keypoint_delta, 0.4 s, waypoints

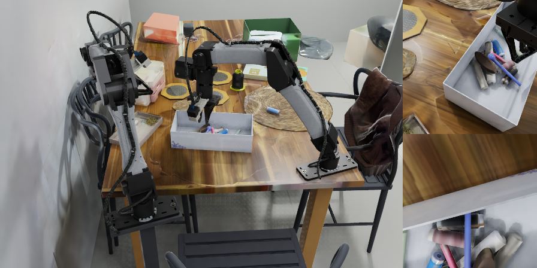R 1 771 1125, -4 99 -13, -93 2 37, 24. L -186 667 1152, 79 54 28, 39 -10 -91, 20. Camera 873, 0 60 80, 100 1 0

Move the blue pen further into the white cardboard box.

R498574505506498497514502494 L500500500501500496498501504
